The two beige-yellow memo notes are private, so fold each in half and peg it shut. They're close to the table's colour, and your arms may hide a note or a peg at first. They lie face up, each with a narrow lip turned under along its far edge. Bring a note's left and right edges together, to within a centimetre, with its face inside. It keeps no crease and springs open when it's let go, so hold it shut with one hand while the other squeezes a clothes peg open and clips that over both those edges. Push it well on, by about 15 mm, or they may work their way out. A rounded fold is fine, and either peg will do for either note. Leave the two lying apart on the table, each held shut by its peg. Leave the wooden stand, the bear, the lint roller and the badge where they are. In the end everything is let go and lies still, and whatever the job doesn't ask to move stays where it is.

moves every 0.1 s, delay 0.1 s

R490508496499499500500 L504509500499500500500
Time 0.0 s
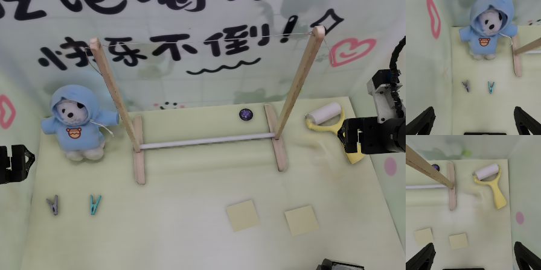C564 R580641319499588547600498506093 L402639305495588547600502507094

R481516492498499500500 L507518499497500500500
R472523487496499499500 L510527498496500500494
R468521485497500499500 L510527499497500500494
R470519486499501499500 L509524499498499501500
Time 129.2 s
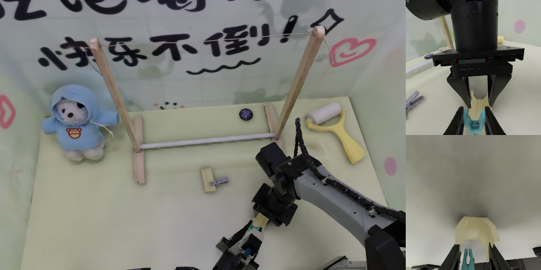C564 R536708287478594476580504441035 L531695282558520579579511439026

L512469505502499485500
L510472505502499486500
L506478503502500488500
L503484501501500491500
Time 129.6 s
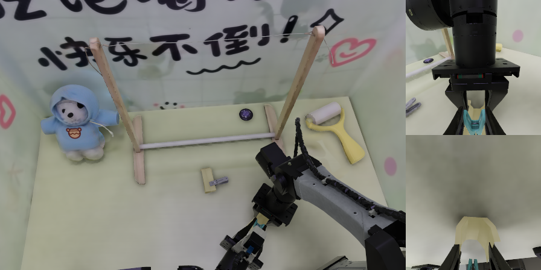C564 R536708287478594476580504441035 L533691283559516579579506440026

L502489500501500494500
L501493500501500496500
L501496500
hold
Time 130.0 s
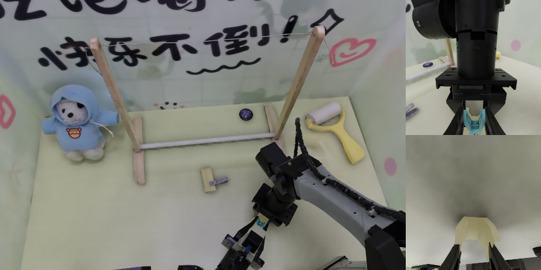C564 R536708287478594476580504441035 L534688283560511579580501440026

hold
hold
R500500500501500501492 L500501500500500501494
R500499500501500501492 L500501500500500501494
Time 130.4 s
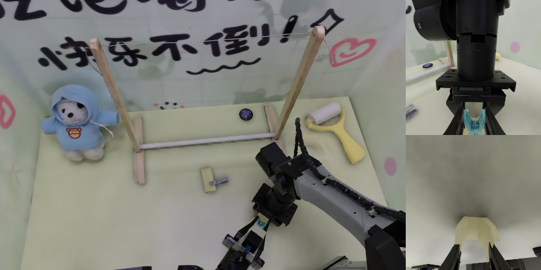C564 R536708287478594476580504441033 L534688283560510579580500440025

R500498500501500501485 L500501500500500501489
R500498500501500501489 L500501500500500501492
R500498500501500501484 L500501500500500501489
R500498500501500500490 L500501500500500501492
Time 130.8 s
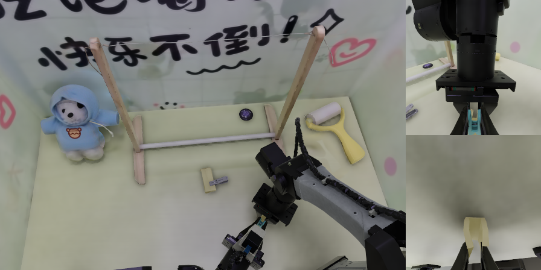C564 R536708287478594476580504441013 L534687283560510579580501440015

L500501500500500501494
L500501500500500501494
L499501500499500501494
hold
